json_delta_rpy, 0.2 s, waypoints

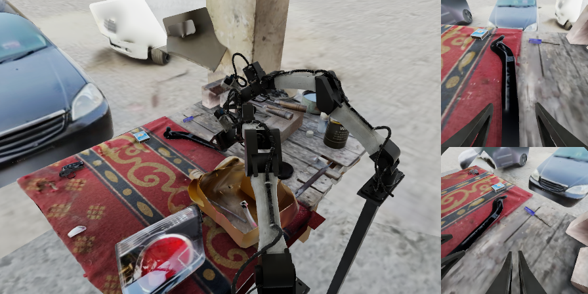R 657 -173 111, 58 60 -55, 71 -70 -1, 9. L 566 -38 52, 84 10 -53, 13 -99 1, 65. Camera -166 640 758, 58 -55 -60, -69 -73 0

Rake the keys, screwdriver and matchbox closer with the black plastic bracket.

{"right": {"position": {"x": -0.9, "y": 0.6, "z": 10.1}, "rotation": {"roll": 0.3, "pitch": -1.1, "yaw": 0.8}, "grip": 0.09}, "left": {"position": {"x": -0.6, "y": 0.0, "z": -1.4}, "rotation": {"roll": 0.4, "pitch": 0.4, "yaw": 0.1}}}
